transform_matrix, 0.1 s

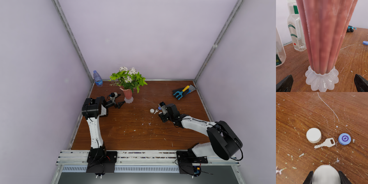R 303 -133 65, 56 33 -76, 50 -87 0, 38. L 456 212 78, 54 -84 -6, -84 -54 2, 89. Camera -128 61 891, 63 0 -78, 0 -100 0
right matrix: 0.656 0.501 0.564 0.303 0.378 -0.865 0.329 -0.133 0.653 -0.002 -0.757 0.065; gripper: 0.038
left matrix: 0.043 -0.839 0.542 0.456 -0.039 -0.544 -0.838 0.212 0.998 0.015 -0.056 0.078; gripper: 0.089

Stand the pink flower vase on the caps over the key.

right matrix: 0.654 0.499 0.568 0.312 0.378 -0.866 0.327 -0.127 0.655 0.001 -0.755 0.052; gripper: 0.028
left matrix: 0.027 -0.839 0.544 0.466 -0.011 -0.544 -0.839 0.198 1.000 0.017 -0.024 0.077; gripper: 0.090
